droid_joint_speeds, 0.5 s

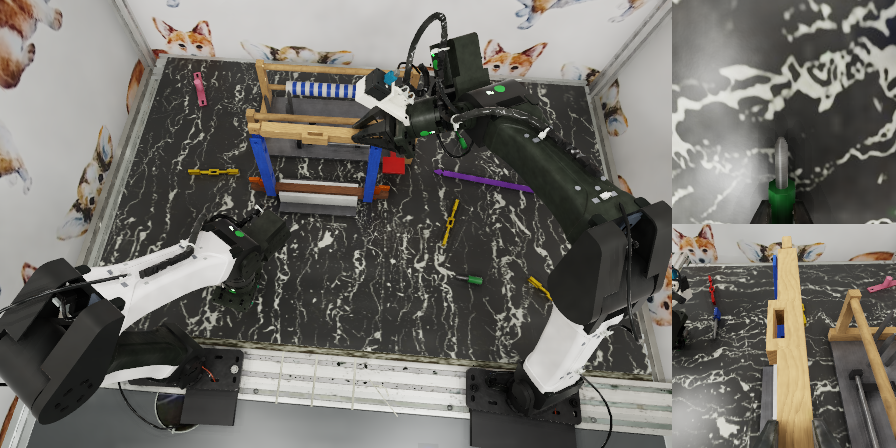R joints 29 112 100 -38 -52 -46, 381 24 241, 2 88 -47, 100 0 5, 18. L joints -36 79 34 -51 -8 -114, 149 236 16, 0 19 -98, 98 -17 -4, 12. Camera -33 35 801, 40 3 -92, 8 -100 1

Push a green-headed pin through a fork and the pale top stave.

[0.00, 0.00, -0.02, 0.03, 0.01, 0.00, 1.00, 0.00, 0.00, 0.00, 0.00, 0.00, 0.00, 1.00]
